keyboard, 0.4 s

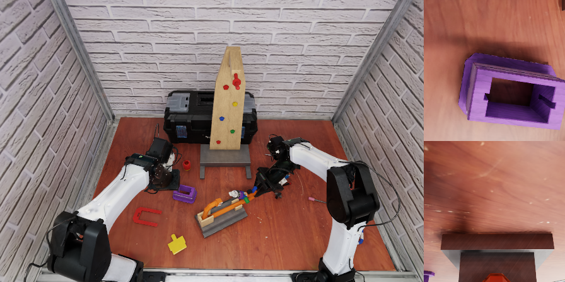R 177 813 408, -54 80 -27, 44 0 -90, 16. L -135 766 414, 18 94 28, 98 -17 -6, 39. Camera 887, 1 78 63, 100 -1 0

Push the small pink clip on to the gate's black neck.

R> x16 L> a20 f13 w18 k6 q15
